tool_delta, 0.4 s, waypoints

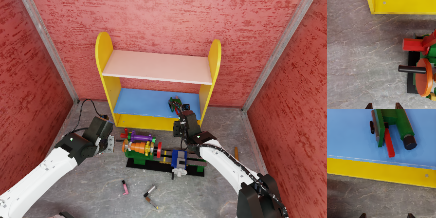R 102 673 492, -13 61 78, 99 9 10, 40. L -227 660 382, -3 81 58, 100 4 -1, 22. Camera 882, 2 75 66, 100 -3 0

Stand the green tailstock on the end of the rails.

R543538537505500500499 L500500500500500500500
